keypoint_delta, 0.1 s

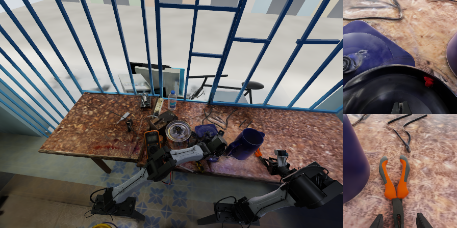R 605 803 328, -10 54 84, 99 1 11, 38. L 305 805 434, 47 63 61, 79 1 -62, 5. Camera 858, 2 76 65, 100 -2 0

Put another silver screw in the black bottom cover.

R500500500495500499504500500 L499497500496500503504500496
